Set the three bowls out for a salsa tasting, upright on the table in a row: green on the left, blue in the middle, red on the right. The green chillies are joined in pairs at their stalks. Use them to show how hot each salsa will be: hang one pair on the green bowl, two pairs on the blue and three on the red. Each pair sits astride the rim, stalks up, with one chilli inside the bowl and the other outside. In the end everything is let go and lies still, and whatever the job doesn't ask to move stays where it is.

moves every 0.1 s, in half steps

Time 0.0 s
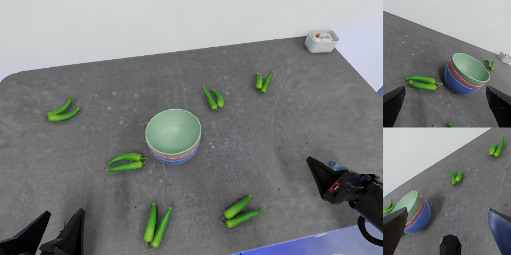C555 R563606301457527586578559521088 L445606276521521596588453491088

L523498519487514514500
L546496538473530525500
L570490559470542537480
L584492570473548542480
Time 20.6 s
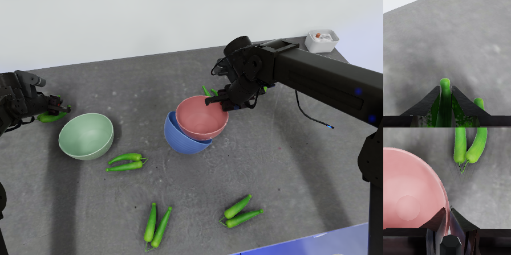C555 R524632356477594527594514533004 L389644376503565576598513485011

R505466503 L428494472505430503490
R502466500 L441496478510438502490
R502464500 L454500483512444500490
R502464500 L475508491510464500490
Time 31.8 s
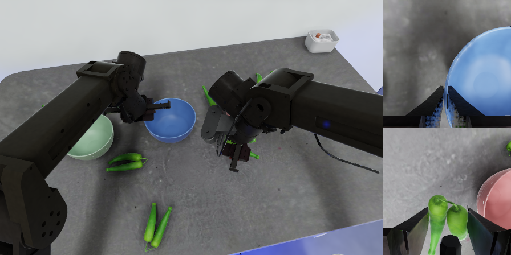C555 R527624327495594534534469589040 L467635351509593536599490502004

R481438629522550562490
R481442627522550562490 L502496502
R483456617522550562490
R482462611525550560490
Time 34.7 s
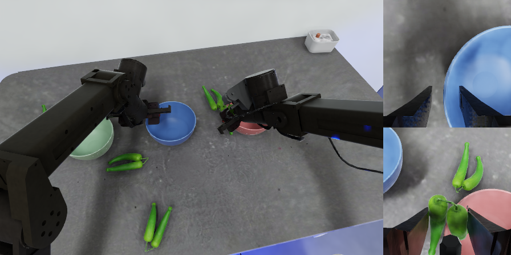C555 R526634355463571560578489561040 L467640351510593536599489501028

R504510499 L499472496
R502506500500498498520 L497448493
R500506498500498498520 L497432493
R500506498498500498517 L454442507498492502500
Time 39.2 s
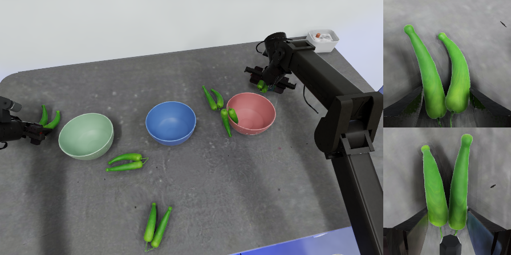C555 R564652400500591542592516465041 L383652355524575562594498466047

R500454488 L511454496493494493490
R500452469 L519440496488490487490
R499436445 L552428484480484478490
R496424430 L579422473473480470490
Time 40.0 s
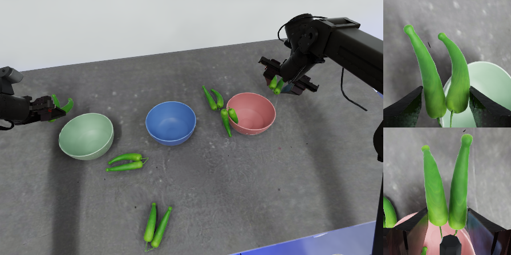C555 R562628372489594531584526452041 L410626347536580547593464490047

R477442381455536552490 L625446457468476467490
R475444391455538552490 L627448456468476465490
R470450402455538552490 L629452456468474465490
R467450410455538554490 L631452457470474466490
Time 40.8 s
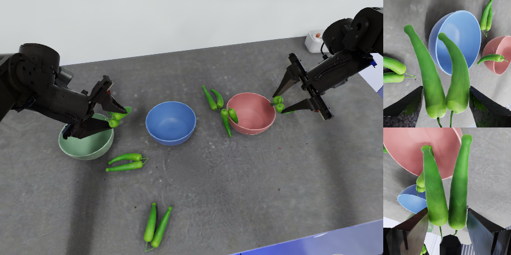C555 R552611342436577499531524408041 L461612331559575529566434536047

R445478469462532546490 L618494468469472463490
R438492486470526539490 L601506475470472466490
R449510500483514523490 L564518486475476471490
R466522506491506513490 L535524497482482476490
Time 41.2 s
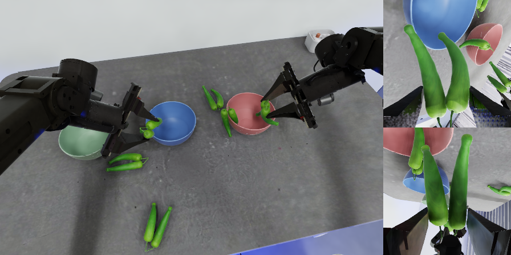C555 R543612340423563498514514402041 L478615325570568524546432558047

R485516505 L514514501492490488490
R492506498 L501500504499494496490
R495496495 L499494504
R495494495 L500494502
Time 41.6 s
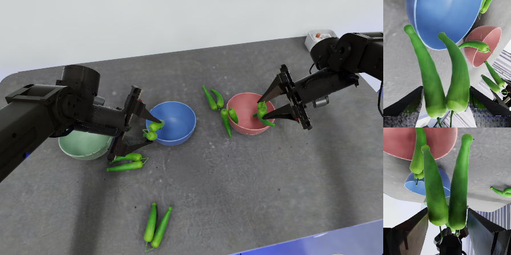C555 R542614340422563498513513402041 L479616325571566525541432561047

R495494495 L498494500
R497496495 L498496500
R497496495
R498498498
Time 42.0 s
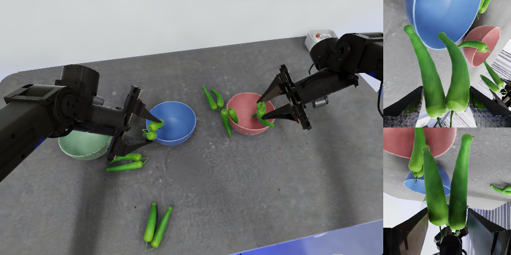C555 R541614340421562497513513402041 L479616325571566526541432561047

hold
hold
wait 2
R500516498 L501518504
R501534496 L500538508
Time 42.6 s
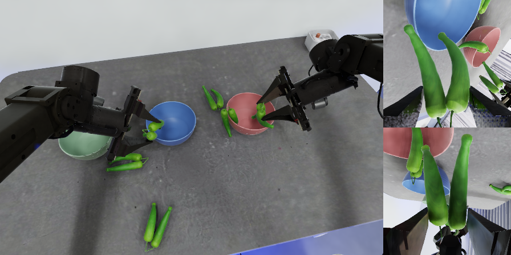C555 R541615339421562497513512402041 L479617326571565526541432561047

R502550498502498498490 L498554508500502500490
R504554503504494499490 L496562507
R511552506504486499490 L489550514502506502490
R517546505504478499490 L484538521501508504490
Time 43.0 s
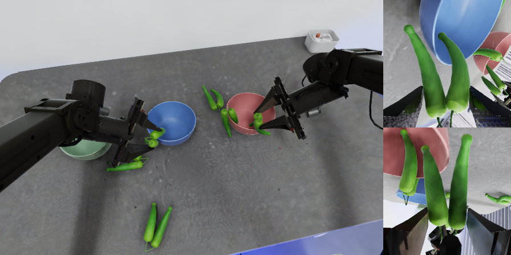C555 R542624339422562493518512402041 L478627327571566524543432560047

R519538506504482499490 L485530524496506507490
R514532503504486501490 L490526518492506509490
R511528504504492501490 L497526514490504508490
R509526504 L498526512490504508490
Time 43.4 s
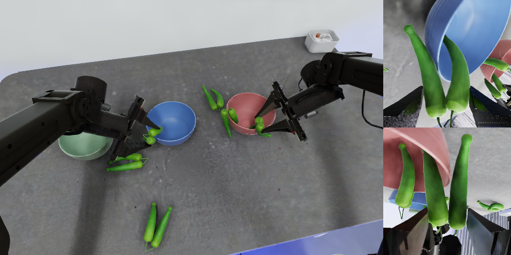C555 R544630340422562489525514404041 L476631332569570520547436560047

R507522504504500499490 L498522510490502508490
R507522505 L498520508490502508490
R505516505 L499514504493502505490
R505510503 L500510500
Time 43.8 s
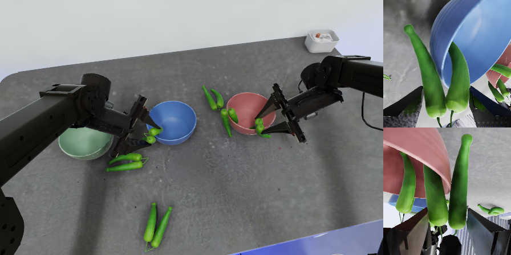C555 R545632341422562490525516404041 L476633333567572517550439562047

R504508501500500500520 L500506498498500502522
R504508501500500500520 L500504498498500502522
R504508501500500500517 L500506498498500502519
R502508500 L500506498
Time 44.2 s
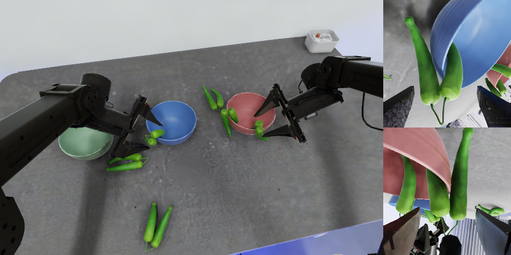C555 R545632341422562490525516404059 L476633333567572517550440562068

R510494502 L495494497
R516480501 L489480496
R526458503 L478460496
R532446502 L473444493
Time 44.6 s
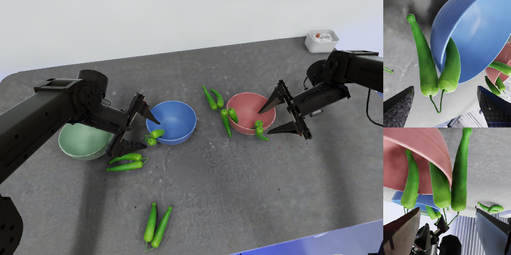C555 R549628342422561490525516404059 L474629333566573516551441563068

R520436510516486489500 L476440469516510513500
R507434516533470478500 L483448444529522528500
R484452529547460470496 L495478413539530540500
R470476537547456469500 L501508394542532543500
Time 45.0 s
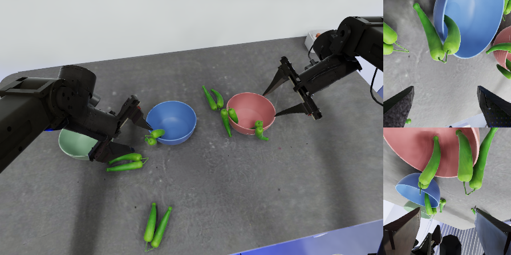C555 R548616347432573493544533416057 L471622320555581521568442544068

R460500549547456467489 L502526384546532546496
R459508555549456467491 L502528386550532545500
R453516560551456467486 L504530387551532543495
R453520564551456467490 L506532389551530543500
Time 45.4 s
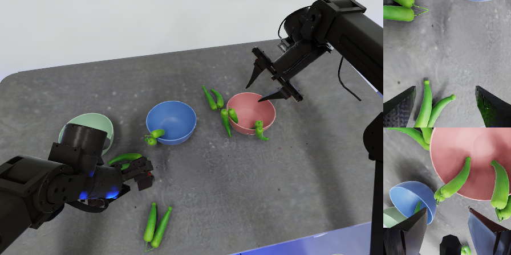C555 R539617357448585500571543445042 L472628294538586534589456512063

R450528570554456466489 L505536391550530545500
R449532571556456466493 L504536395550528545500
R449538573556456466495 L505538415549526542500
R450540576555458468500 L503538431546524538500
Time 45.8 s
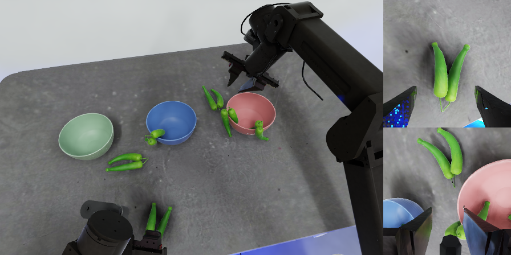C555 R528624369463591517590539482032 L474637273524582552597484481063

R450548576557458468500 L502532468539516530500
R450552578557456468500 L503528495532512523500
R453556574557458470500 L502512509520504510500
R458562567552460472500 L502500509510500500500
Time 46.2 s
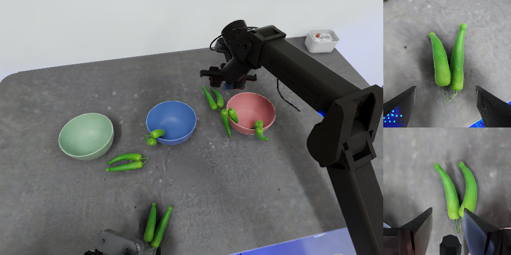C555 R519636380473589537596522517032 L475643270518576562596501471063

R472548558543470478500 L502490509507498497500
R479534547536478483500 L499494504
R490516529522488490500 L499496504
R495504517511494496500 L500496502
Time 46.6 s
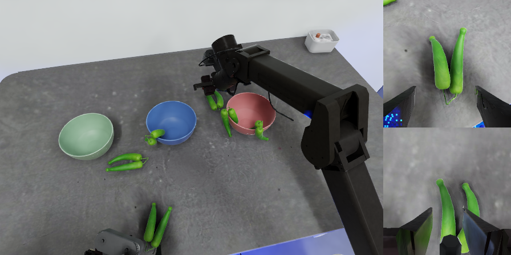C555 R516643386475584547594509533032 L475642270518575563596501472063

R498496510506498499500
R498496508
R498498508
R498494508
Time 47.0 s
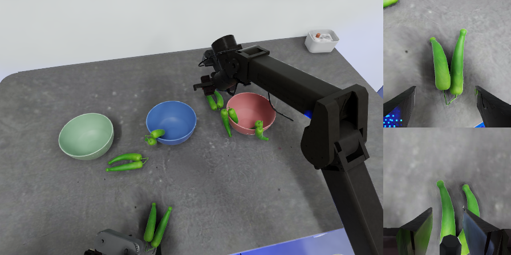C555 R516643386475584548594509533032 L475642270518575564596501472063

R499496506
R499498504
hold
hold
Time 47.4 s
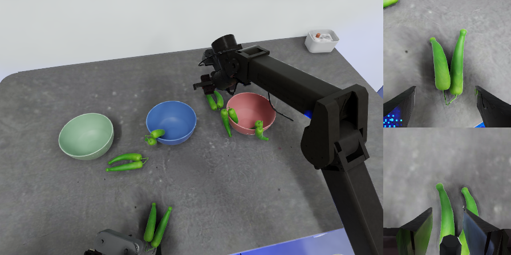C555 R516642387475583549594509533032 L475642270518575564596501472063

hold
R495518507 L507514507
R491538513 L513528515500498500500
R491548515 L514534521
R491544515 L513532525
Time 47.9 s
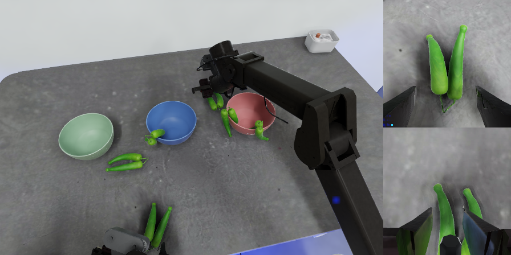C555 R515649389475584549594508533032 L476647273516575564596502473063

R491526515 L512524523
R493520513 L511522518
R495512505502502502494 L508518512
R498506502500502500494 L508516510
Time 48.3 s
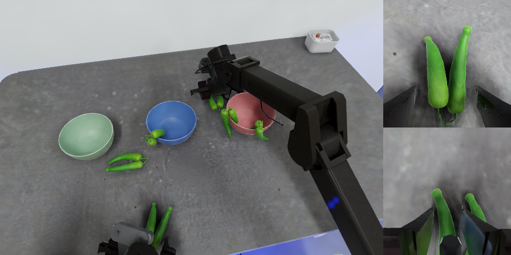C555 R514652391475583550594508533028 L477652276516575564597501474063

R498500500500500500471 L507508505500502498495
R498498500500500502473 L504502501498502498495
R500502498498500502487 L502500498498502500460
R501504496498500502487 L500502498498502500460
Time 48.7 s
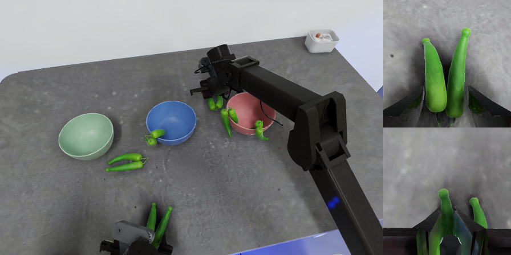C555 R514652391475583551594508533013 L478652277517574565597500474043

R501490496498500500487 L500502498498502502460
R500476498 L500502498498502500460
R505454497498496500490 L500490498498502502460
R508438500500490502490 L500476498498502502460
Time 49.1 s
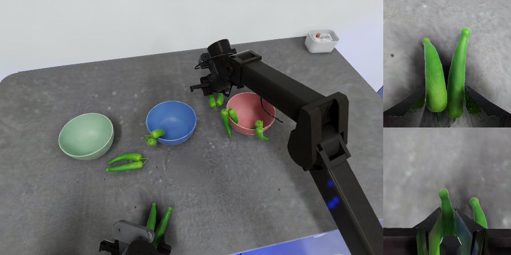C555 R514647390474583549593509535013 L478651276517575564596500473040

R536418495500478500490 L490460508491510513490
R560394494502470500490 L477452516483520523490
R596398490502460500490 L449446529474532538490
R617418484502452500490 L429444537468542547490
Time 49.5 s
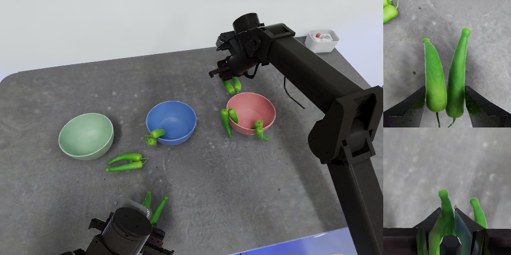C555 R527629390465583544585509551013 L472640283513583554592511462040

R631460477500446500490 L413442548464548550490
R634488473500444498490 L406444553462550550490
R628524472500444500490 L399444556462552550490
R620548471500444500490 L397444557462552550490
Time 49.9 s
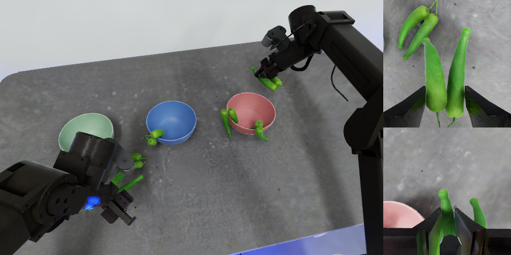C555 R554628386454583531566509574013 L454627296497594534572525436040

R591572475500450502490 L395444559460552549490
R563586478500456502490 L392444560459550551490
R529574487502466502490 L393448558457550553490
R509560494504476503490 L393450558457550553490
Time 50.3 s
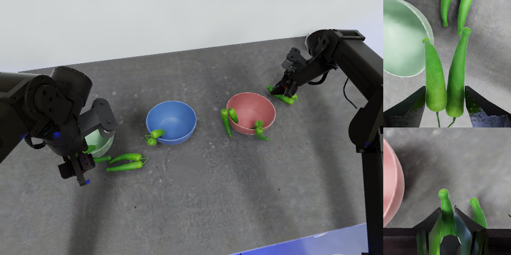C555 R567644383449584518548510587013 L434616312473595517541527413040

R499544496503486505490 L402464550457548551490
R498536500503490505490 L412472544458546549490
R498528502501494504490 L437496528461538541490
R498524500 L458516514467532534490
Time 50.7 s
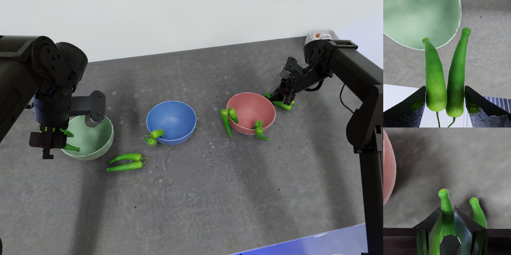C555 R567651383448584516543510590013 L419612321449586507511515402040

R496512499 L481516502480520518490
R496504499 L494508499490510508490
R496502499502500502519 L500504498
R496502497500500502519 L501504496
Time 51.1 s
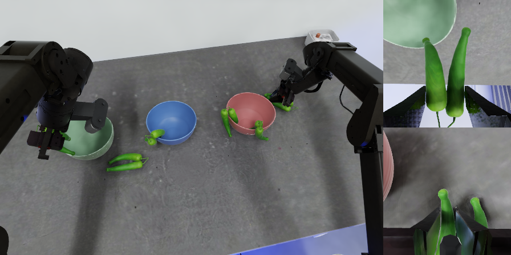C555 R567652383448584516543510590022 L418613321445583506504510401040

R498500498500498502515 L501504496
R498496500 L501504496
R503488496 L500502498
R510478492
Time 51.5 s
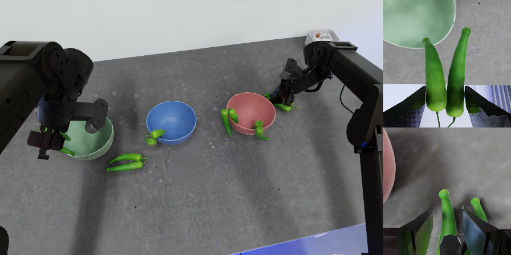C555 R567651382447583516543510590031 L418614321445583505504509401040

R516464493491514502500
R519454496483528503500
R515456499473548505500
R513470494462562505500
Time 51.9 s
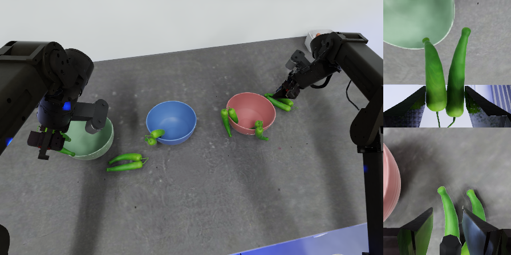C555 R570645382448584516559521578031 L418614321445583505504509400040

R513480494458570504505
R515478497458570504505
R516478499460572504509
R515486495460572504507
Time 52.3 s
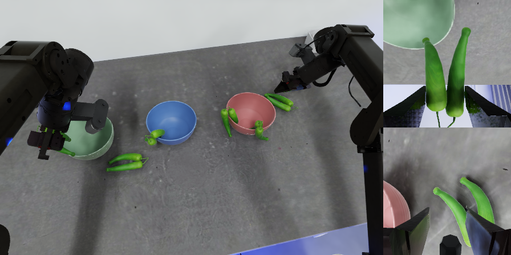C555 R572641381453587516584538539040 L418614321445583505504509400040

R518496493460574504511
R519490496463574503508
R520486500465576503511
R518486500465576503508
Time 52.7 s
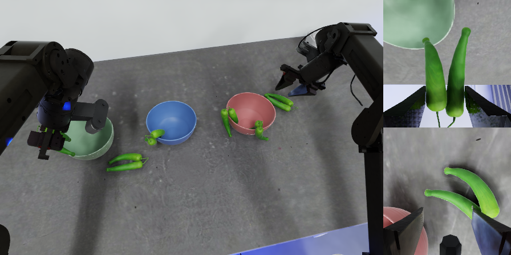C555 R574640381457589516589545489053 L418614321445583505504509400040

R519490498467576504511
R519492498467576504508
R521494498469576502509
R523494498469576502506
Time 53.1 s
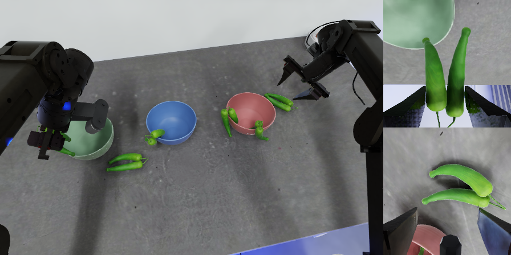C555 R576639380461591515571540443066 L418614321445583505504509400040

R523496498471578502506
R521496498471578502500
R520498500473578501500
R520500500473578501500
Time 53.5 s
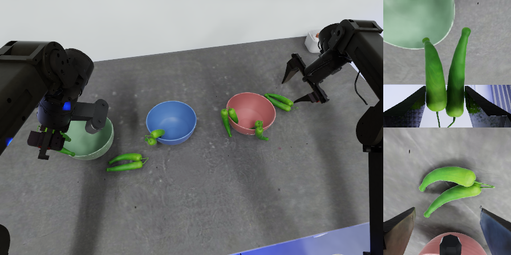C555 R578639380466593515535528411070 L418614321445583505504509400040

R520500500475580501500
R520502500475580501500
R520502500477580502500
R518504500477580502500
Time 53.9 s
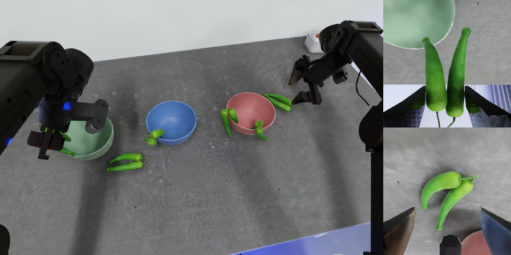C555 R580640380470594516488513401070 L418614321445583505504509400040

R518506500477580502500
R516508499480580500500
R513510498482570500500
R508508502486560499500
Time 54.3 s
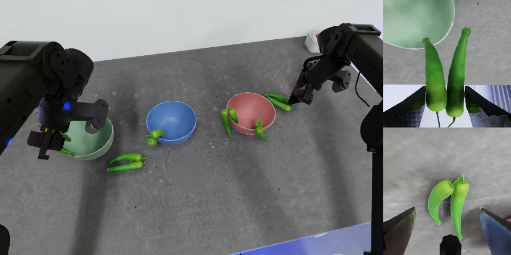C555 R582643380475595516447500415070 L418614321445583505504509400040

R506504501492536498500
R506502499497516495500
R506498499499506496500
R506496499
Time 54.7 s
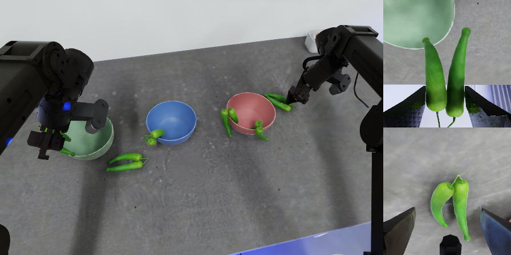C555 R582643380476596517438498422070 L418614321445583505504509400040

R506496499
R507496497
R505498497
hold
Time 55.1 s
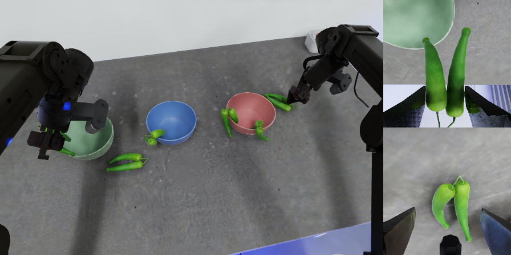C555 R583643380478596516437499422070 L418614321445583505504509400040

hold
hold
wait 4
R499512496500514500500 L500520498
R497526493500530500500 L500538498
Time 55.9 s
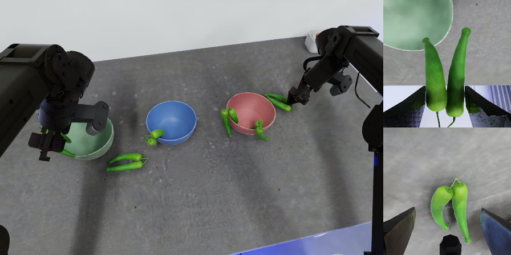C555 R583644378479596516433498426070 L418616321444583504504507400040

R496536499502530500500 L504550499502496498490
R496538507502522500500 L506548501504494499490
R498534510502510500500 L512542502506486499490
R496530509 L516538501506478499490
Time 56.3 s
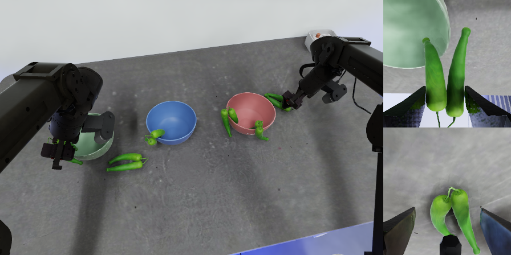C555 R582649379481596520425499434070 L419625320444583502509508401040

R497532505 L516534501504480499490
R498532502 L514530501504484499490
R498522500 L510524502504490499490
R498514500 L509522504504496499490
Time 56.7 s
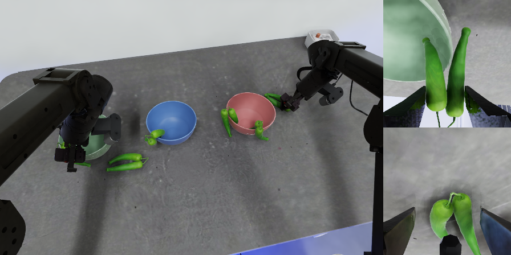C555 R582652380481596520425499434070 L421630321444583499516510402040

R500512498498500500460 L509522504
R500510498498500500460 L509520504505500497490
R500510498498500500460 L506514501
R500510498500500500460 L504506501
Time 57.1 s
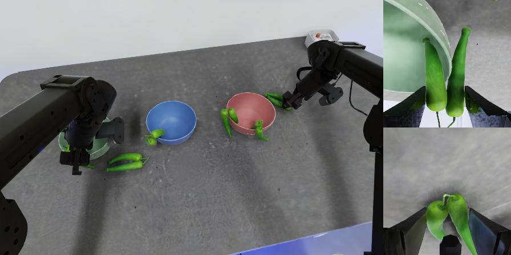C555 R582652380481596520425500434044 L422634321444583500516510402040

R500498498500500500460 L502498502502500498520
R500484498500500500460 L502496500502500498520
R498462498510482492490 L502498500502500498517
R494440499523466484490
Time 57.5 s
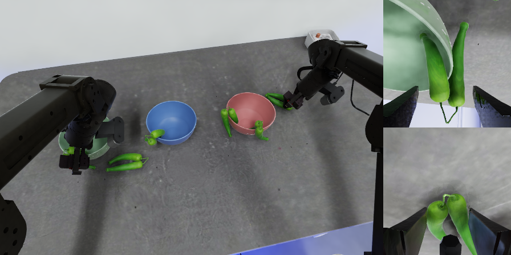C555 R582650379483596522429503430044 L422633321445583500516511402058

R489422502535450476490 L506486499
R489416506542444474490 L511474498
R487420504544440472490 L518450500
R485422503544440472490 L525434499
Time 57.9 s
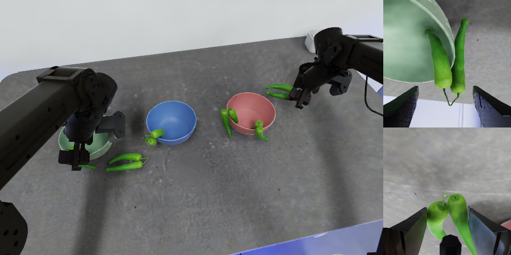C555 R579636378486591539457530415044 L425627322445583502516513402058

R483426505545438470490 L557460499499504473506
R483428503547438470490 L587498501496510448506
R483432503547438470490 L615542508495520432511
R481434504547438470490 L628564515500526429508
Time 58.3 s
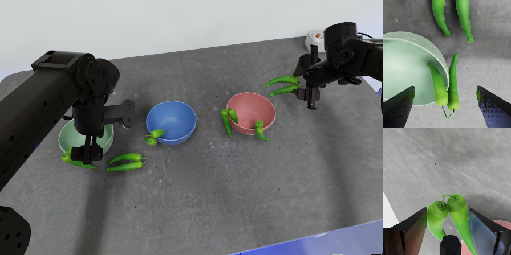C555 R576625376484582555497556417044 L440627322473596503512507401069

R477438504547438470490 L621574518503526435505
R475440503546438472490 L606568519506522440500
R477446502548438473490 L570554516507516454500
R479450502549438471490 L544544513507510467500
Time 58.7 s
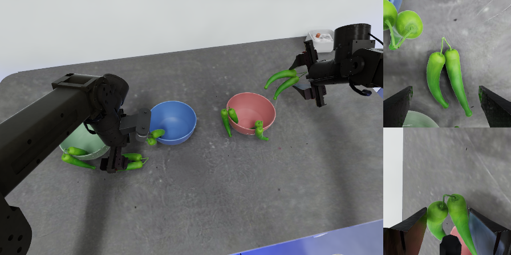C555 R571617375473570566534571439044 L457640324506600506502505400071

R481458502549438471490 L522522511505504483500
R480462500551438471490 L511506508504502493500
R482474500551438471490 L505500505
R482482500551438471490 L504500503
